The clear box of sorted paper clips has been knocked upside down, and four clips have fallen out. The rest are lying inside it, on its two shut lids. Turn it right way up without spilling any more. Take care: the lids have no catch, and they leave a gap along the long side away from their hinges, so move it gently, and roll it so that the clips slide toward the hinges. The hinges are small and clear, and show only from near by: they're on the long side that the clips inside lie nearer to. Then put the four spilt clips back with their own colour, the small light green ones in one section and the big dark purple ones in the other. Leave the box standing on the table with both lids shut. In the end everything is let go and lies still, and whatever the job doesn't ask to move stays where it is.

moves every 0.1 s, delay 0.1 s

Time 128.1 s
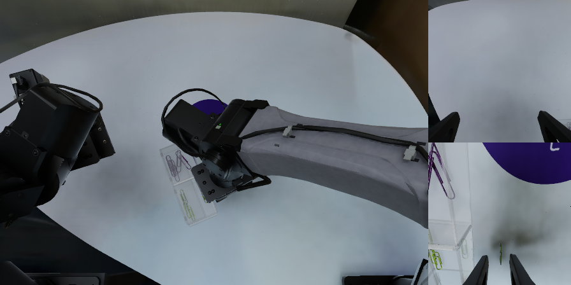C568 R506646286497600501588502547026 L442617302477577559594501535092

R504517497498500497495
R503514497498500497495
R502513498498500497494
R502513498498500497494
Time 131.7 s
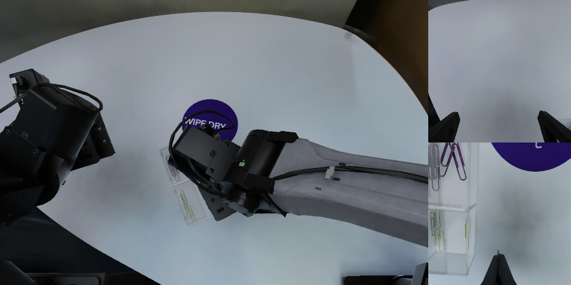C568 R508639282492598519587498550002 L442617302477577559594501535092

R484456510531507516500
R480457508531507518500
R477458506531507519500
R476466504524508517500
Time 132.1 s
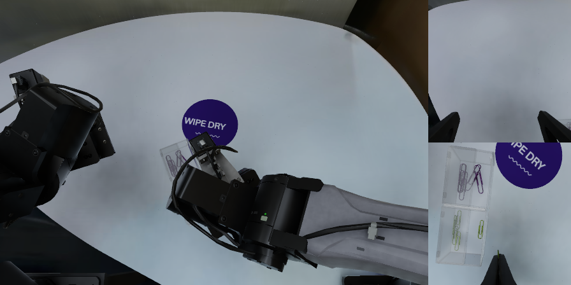C568 R504633280483590541586493550002 L442617302477577559594501535092

R475472504517510515500
R480475507511510513500
R485484508508509511500
R486488508506508509500
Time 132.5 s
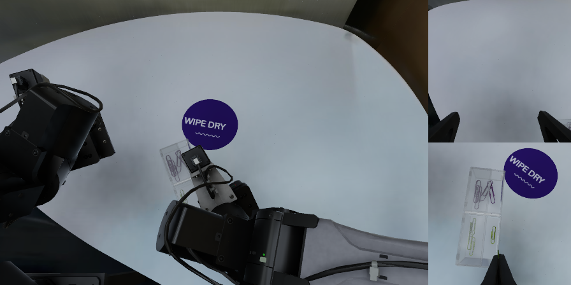C568 R500631278478583552588494547002 L442617302477577559594501535092

R486490507506507509500
R487492506505506509500
R488490506505505509500
R490491506505505508500
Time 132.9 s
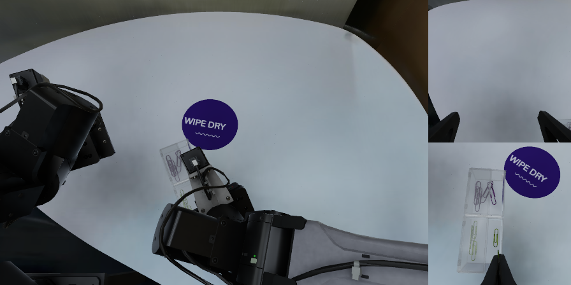C568 R498632279478582553590496544002 L442617302477577559594501535092

R492494505505505507500
R494497505505505506500
R496495504505504505500
R496492505505504505500
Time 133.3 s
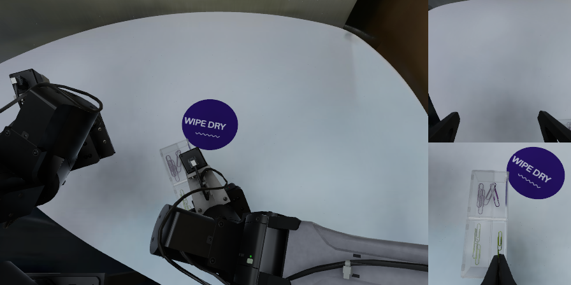C568 R497634279477581554590497543002 L442617302477577559594501535092

R496490505505504505500
R496490505505504505500
R496490505505504505500
R497490505504504505500
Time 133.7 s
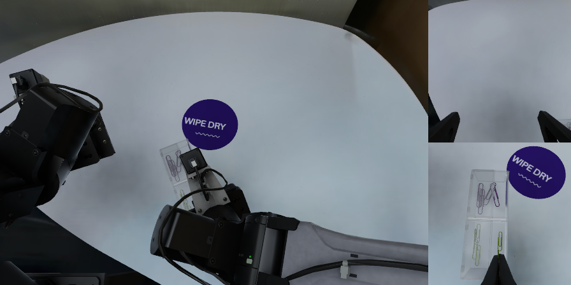C568 R497634279476581554591498542002 L442617302477577559594501535092

R498491504504503504500
R499493503503502503500
R499494502
R499494501
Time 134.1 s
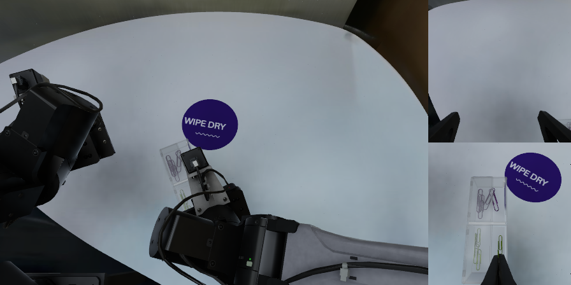C568 R496633280476578558592499540002 L442617302477577559594501535092

R499495500
R499495500
R499496500
R499496500
R499496500
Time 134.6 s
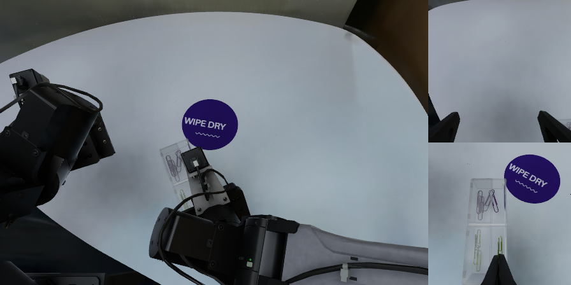C568 R496632280476578558592499539002 L442617302477577559594501535092

R499497499
hold
hold
hold
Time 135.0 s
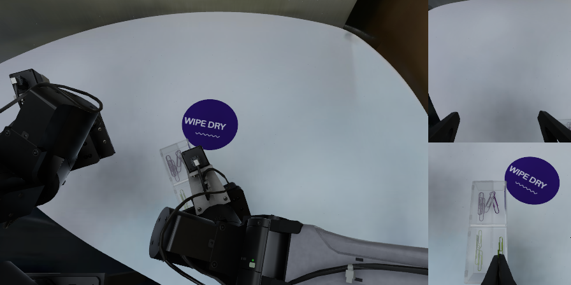C568 R496632280475577558592500539001 L442617302477577559594501535092

R499505501
R499509504
R499512504
R500516502
R500517501
R500518501499499497500
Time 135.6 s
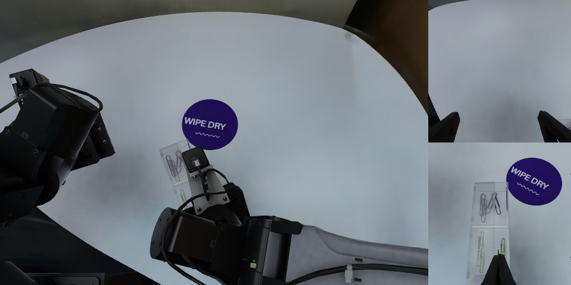C568 R495632280473576559592502539001 L442617302477577559594501535092

R501520501499499497500
R502522501498499496500
R503523501498499495500
R502521501498499496500
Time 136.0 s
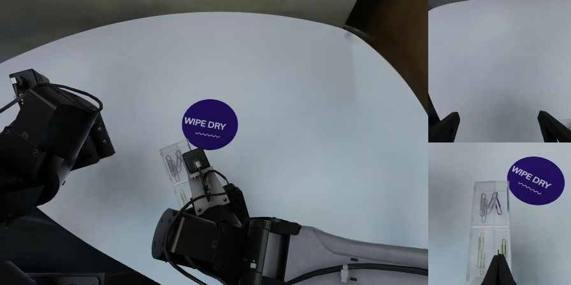C568 R495633280473576559592503539001 L442617302477577559594501535092

R502519501498499496500
R502518501498499496514
R502517501498499496510
R503517501498499496505
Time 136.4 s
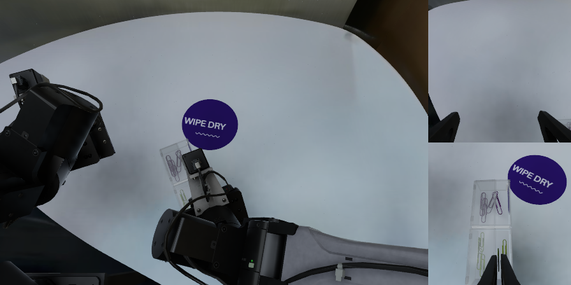C568 R495634280472576559592503539010 L442617302477577559594501535092

R503516500498499495500
R504516500498499495500
R503514500498499496500
R502508500
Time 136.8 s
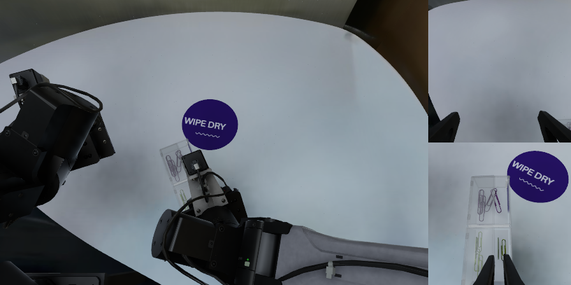C568 R495637281474577559592501539012 L442617302477577559594501535092

R500504500
hold
hold
hold
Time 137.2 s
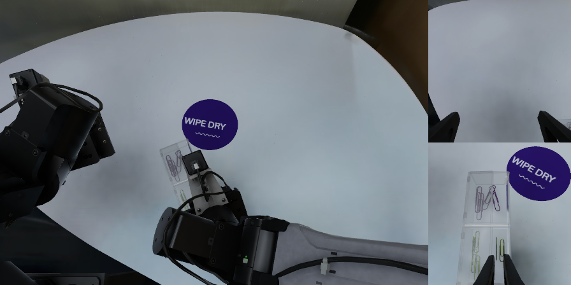C568 R496638281475578558592500540012 L442617302477577559594501535092

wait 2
R498492503
R495485507
R486480517
R477476526
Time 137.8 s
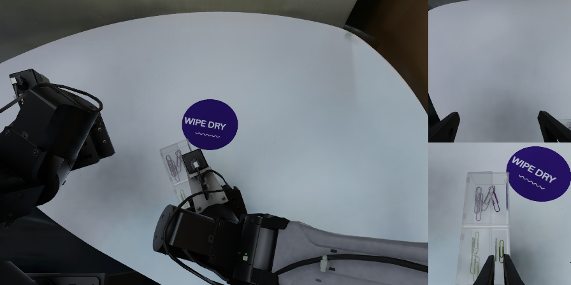C568 R495637283474578558592501540012 L442617302477577559594501535092

R473482531
R478492528500499497500
R484498520499498496500
R488503513499498496500
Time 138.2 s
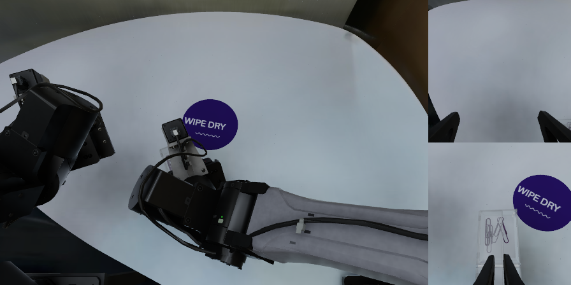C568 R487633292474576559592502538012 L442617302477577559594501535092

R489503510499498497500
R490503509
R492503506
R493502504
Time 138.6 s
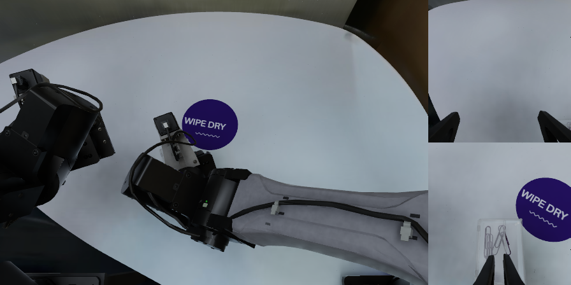C568 R485637295476578558592499539012 L442617302477577559594501535092

R493500502
R493501502
R492501502
R493502502
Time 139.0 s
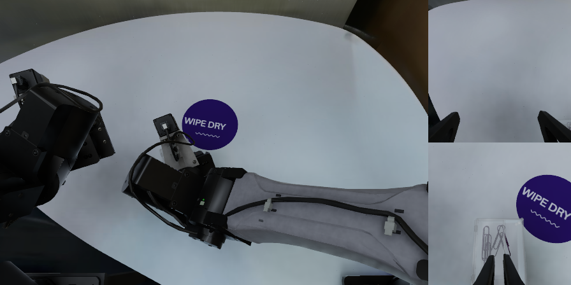C568 R485639296476578557592499540012 L442617302477577559594501535092

R495504501
R496504501
R498504500
R499504499
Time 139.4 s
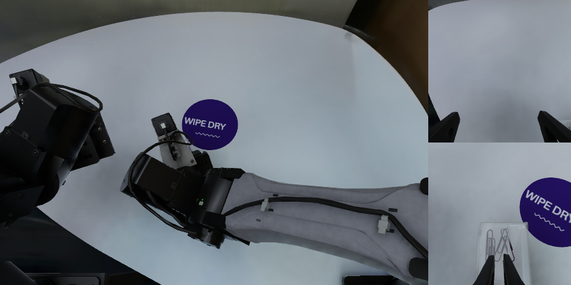C568 R483639296475577558592500540012 L442617302477577559594501535092

R500504499
R500504499
R500504499
R500504499
R501504499
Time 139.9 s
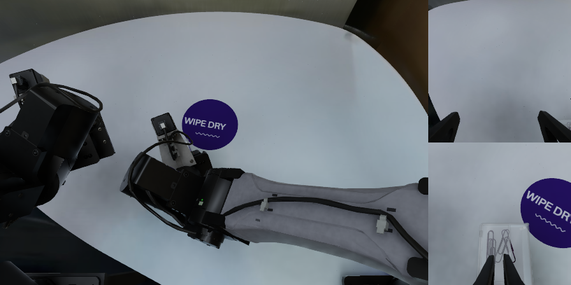C568 R483639296474577558592501540012 L442617302477577559594501535092

R501504499
R501503499
R501503499
R501503499
R501503499
R502499499
R502495499
R502485498
R502475498
R513466497
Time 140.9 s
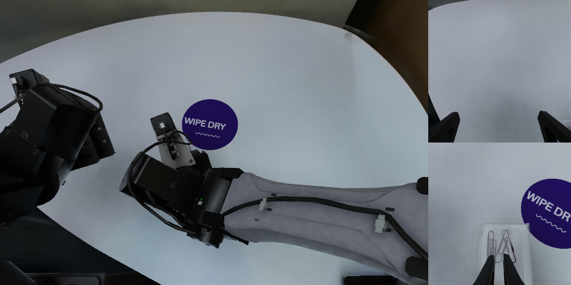C568 R483639296475578558592500540012 L442617302477577559594501535092

R524459496
R535455495501500503500
R542454496502501505500
R539461496503501505500
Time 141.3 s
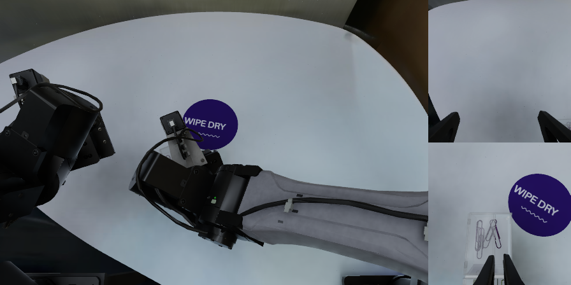C568 R492633294478580556592498540012 L442617302477577559594501535092

R539468496502500504500
R541472494502500503500
R539473495502500504500
R540473495503500504540
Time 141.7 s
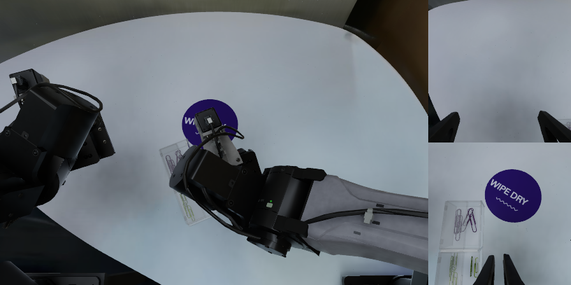C568 R505629293478580556592497539012 L442617302477577559594501535092

R540475495503499505540
R539478494502499504540
R537480494502499504540
R532482495502499504531
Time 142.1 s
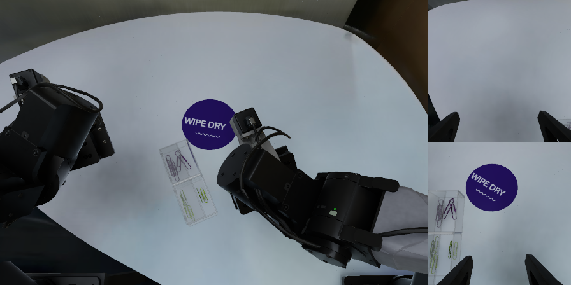C568 R518626291478579556592498539080 L442617302477577559594501535092

R530485494502499503512
R526486495502499503500
R519487496502499503500
R516489497502499503500
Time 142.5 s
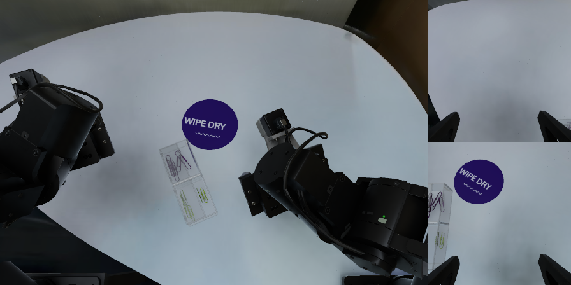C568 R526625290478580556592499539091 L442617302477577559594501535092

R513490497503499503500
R512491497503499504500
R511490497503499504500
R510489499503500504500
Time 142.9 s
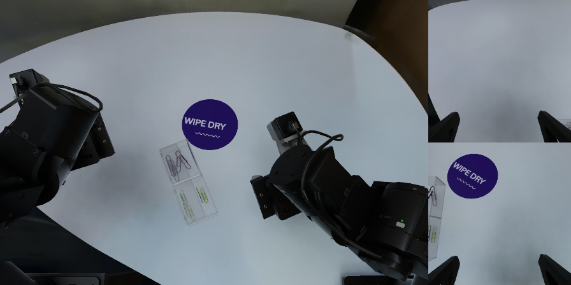C568 R530627289478580556592498540091 L442617302477577559594501535092

R509489499503500505500
R508490499503500504500
R506489499503500504500
R503488499503499505500
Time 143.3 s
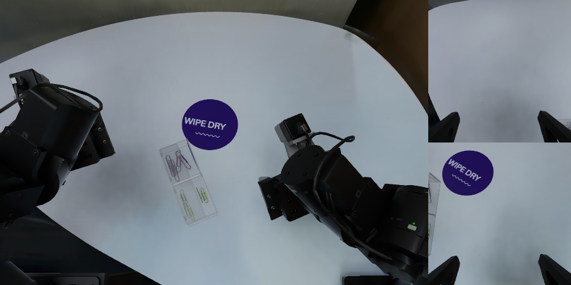C568 R532627289478580555592498540091 L442617302477577559594501535092

R502487500503500505500
R502487500504500505500
R501487500504500504500
R501487500504500504500
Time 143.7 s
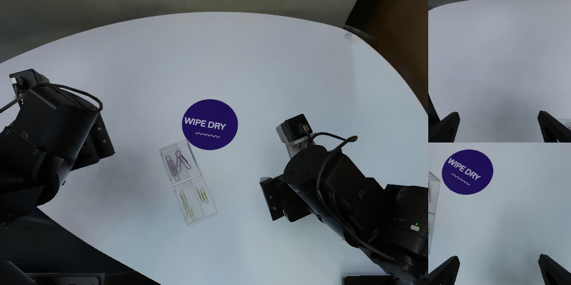C568 R533627289477580555592498540091 L442617302477577559594501535092

R500488501503500504500
R500493500502500502500
R501498500
hold
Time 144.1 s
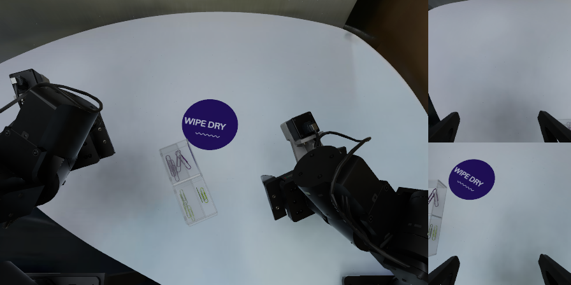C568 R533624289474578558592501540091 L442617302477577559594501535092

hold
hold
hold
hold
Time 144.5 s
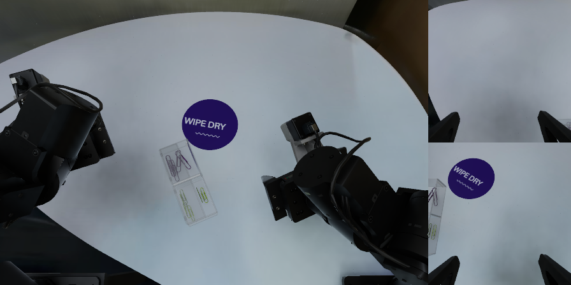C568 R533624289475578557592500540091 L442617302477577559594501535092

hold
hold
hold
hold
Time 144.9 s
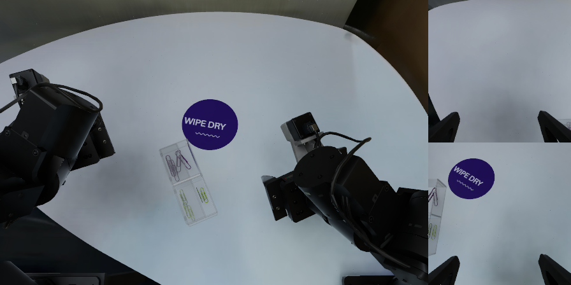C568 R533624289475578557592500540091 L442617302477577559594501535092

hold
hold
hold
hold
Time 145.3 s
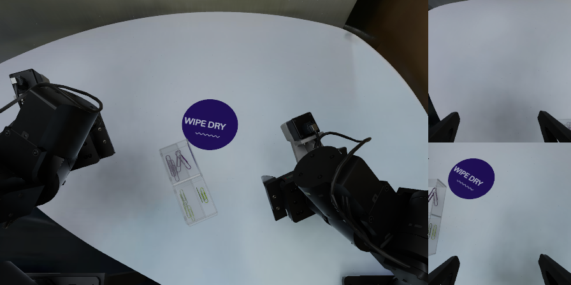C568 R533624289475578557592500540091 L442617302477577559594501535092

done
